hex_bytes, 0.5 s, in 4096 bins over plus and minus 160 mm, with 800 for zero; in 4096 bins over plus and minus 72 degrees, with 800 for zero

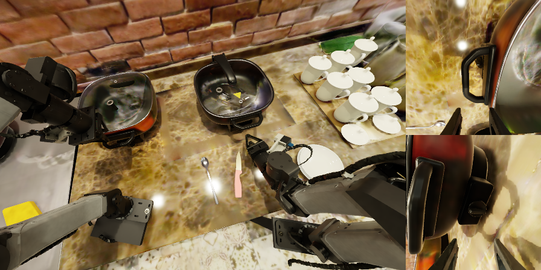R 152 509 221, -25 35 90, 38 89 -24, 45. L -339 381 196, -3 99 12, -26 -13 96, 33. Camera 567, -5 90 44, 100 6 0

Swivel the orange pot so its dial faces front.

80080080080080080085A7FE8097E07FE801807A26
